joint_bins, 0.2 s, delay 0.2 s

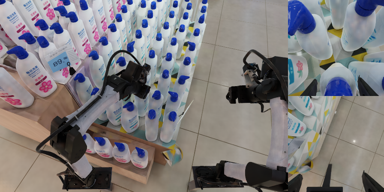R joints -13 76 98 -85 -5 -12, 267 -353 303, 46 -1 -89, 1 -100 2, 92. L joints -35 100 92 -45 1 0, 381 47 210, 50 -35 -79, -57 -82 0, 61. Camera -104 33 895, 54 1 -84, -1 -100 -2

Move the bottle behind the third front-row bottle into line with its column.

128 128 128 128 128 128 255 128 128 128 128 128 128 172
